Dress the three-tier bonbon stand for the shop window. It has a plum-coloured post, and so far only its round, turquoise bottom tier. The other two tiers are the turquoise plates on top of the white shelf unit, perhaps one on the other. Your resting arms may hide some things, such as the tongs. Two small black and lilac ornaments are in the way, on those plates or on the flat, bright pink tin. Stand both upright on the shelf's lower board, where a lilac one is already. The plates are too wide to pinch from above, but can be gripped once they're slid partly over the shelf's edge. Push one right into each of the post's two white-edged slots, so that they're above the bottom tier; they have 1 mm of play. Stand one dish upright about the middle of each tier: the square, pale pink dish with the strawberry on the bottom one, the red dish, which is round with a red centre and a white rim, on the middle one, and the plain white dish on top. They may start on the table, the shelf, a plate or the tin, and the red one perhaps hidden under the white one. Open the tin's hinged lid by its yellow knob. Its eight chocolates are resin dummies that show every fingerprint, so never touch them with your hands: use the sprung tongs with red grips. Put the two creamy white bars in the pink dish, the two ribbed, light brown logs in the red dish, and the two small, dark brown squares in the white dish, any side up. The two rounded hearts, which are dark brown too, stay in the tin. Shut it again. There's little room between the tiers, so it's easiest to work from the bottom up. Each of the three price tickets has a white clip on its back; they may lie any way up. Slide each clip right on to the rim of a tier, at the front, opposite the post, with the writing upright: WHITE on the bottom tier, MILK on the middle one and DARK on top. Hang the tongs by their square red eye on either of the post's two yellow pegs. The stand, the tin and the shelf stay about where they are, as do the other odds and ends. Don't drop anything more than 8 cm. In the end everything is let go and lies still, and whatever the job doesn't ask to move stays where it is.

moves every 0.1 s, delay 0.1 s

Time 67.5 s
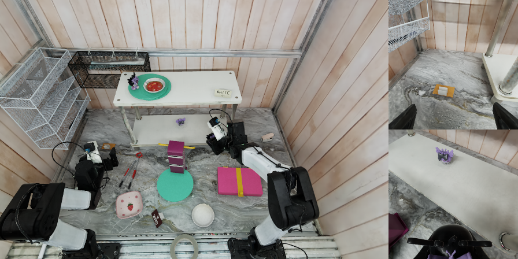C551 R519686386451561562580503560036 L399690374487521597599495514093

R483497542506503500500
R483504540506502500500
R487506536505501500500
R489507533505501501500
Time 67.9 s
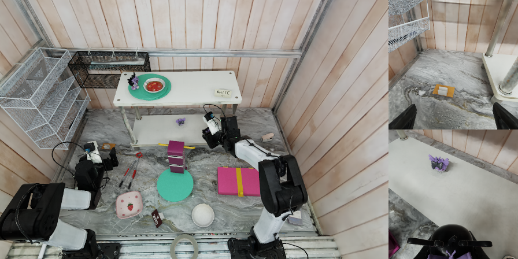C551 R514689396453561563581502559036 L399690374487521597599495514093

R490506529505500501500
R491502523505500501500
R492500521505500501500
R493499520504500501500
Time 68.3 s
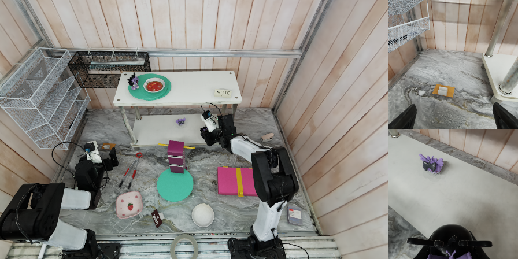C551 R513693401453562563581502558036 L399690374487521597599495514093

R493500519504500500500
R493502518503500500500
R494504516
R494505516
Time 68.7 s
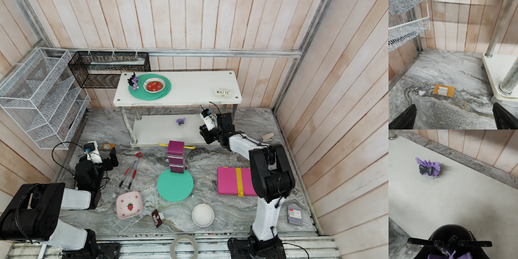C551 R512694404453562563581502558036 L399690374487521597599495514093

R495505514
R495502512
R496500511503500500500
R496498511504500500500
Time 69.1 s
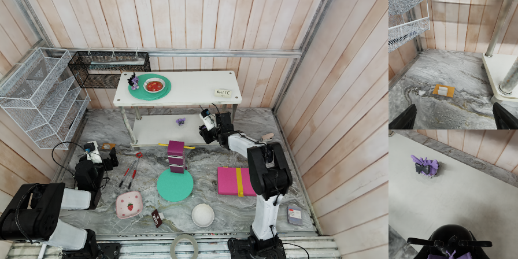C551 R512696405453562563581502558036 L399690374487521597599495514093

R496498511503500500500
R496499510503500500500
R496500509503500500500
R497500507
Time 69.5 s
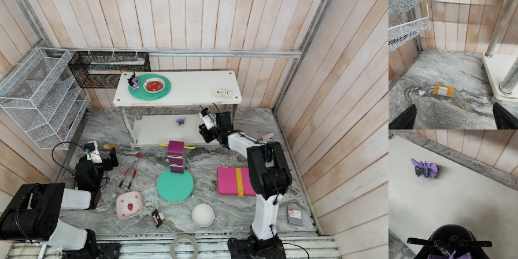C551 R512695407453562563581502558036 L399690374487521597599495514093

R498499505
R498497504
R499496503
R499497501
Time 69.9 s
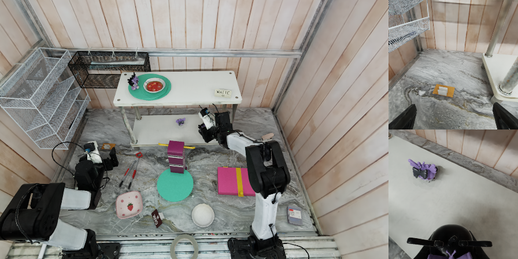C551 R511695408453561564581501558036 L399690374487521597599495514093

R500500500
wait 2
R500505500
R500510501501499500500
R500510501
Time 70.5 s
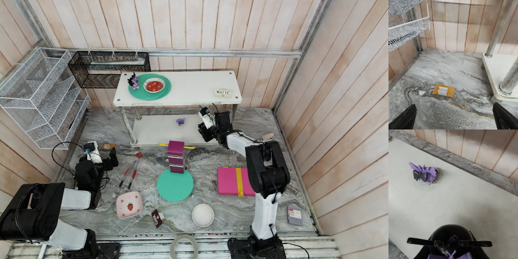C551 R511695409453560565581500558036 L399690374487521597599495514093

R500513499
R501514497
R501516495
R502519493
